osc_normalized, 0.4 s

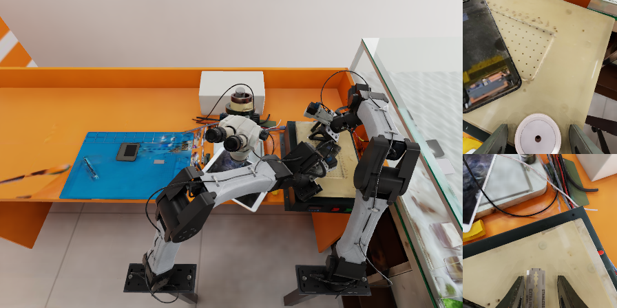R 459 -247 135, 24 56 -79, 93 -37 3, 35. L 258 -207 131, 25 -61 -75, -93 -37 -1, 61. Camera -121 39 841, 57 1 -82, 1 -100 -1

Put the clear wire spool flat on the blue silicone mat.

[-0.011, 0.010, 0.003, 0.004, 0.002, 0.001, 0.74, 0.007, 0.003, 0.011, -0.001, -0.005, -0.004, 0.29]
